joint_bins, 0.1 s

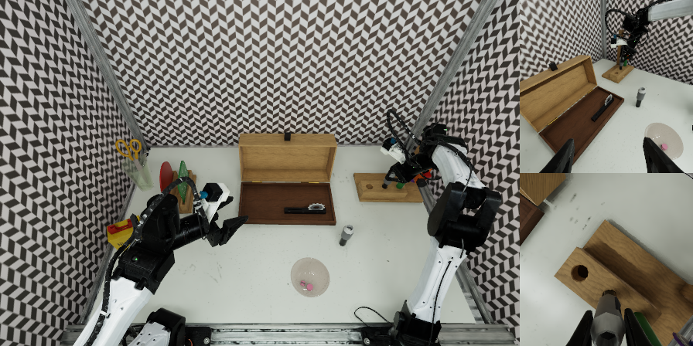R joints -18 125 113 -62 -22 -52, 484 -388 120, 34 28 -90, 62 -79 -1, 28. L joints -20 44 45 -17 34 11, 236 125 305, 56 -79 -26, -82 -58 -1, 64. Camera -119 57 879, 63 1 -77, 0 -100 -2

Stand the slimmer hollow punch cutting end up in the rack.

128 128 128 128 128 128 123 128 128 128 128 128 128 174
